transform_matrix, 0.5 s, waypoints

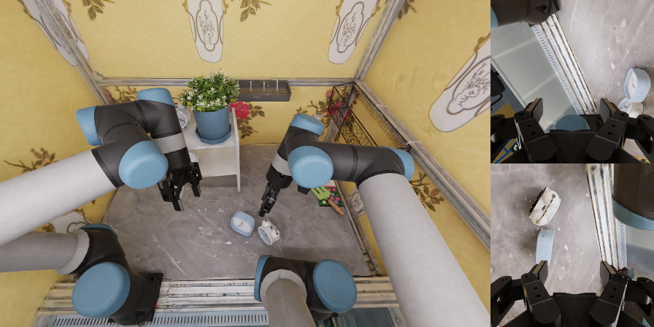R 211 -131 264, -26 31 -91, -90 27 34, 65. L 201 93 322, -50 -17 -85, 82 -40 -40, 71. Camera -65 -63 799, 65 -2 -76, -2 -100 1
right matrix: -0.350 -0.901 -0.257 0.211 -0.912 0.266 0.311 -0.131 -0.212 0.344 -0.915 0.264; gripper: 0.065
left matrix: 0.274 0.822 -0.499 0.201 0.898 -0.405 -0.174 0.093 -0.345 -0.400 -0.849 0.322; gripper: 0.071

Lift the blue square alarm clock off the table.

right matrix: -0.350 -0.900 -0.259 0.211 -0.912 0.265 0.312 -0.131 -0.212 0.345 -0.914 0.264
left matrix: 0.362 0.817 -0.450 0.166 0.900 -0.431 -0.059 0.101 -0.242 -0.383 -0.891 0.285
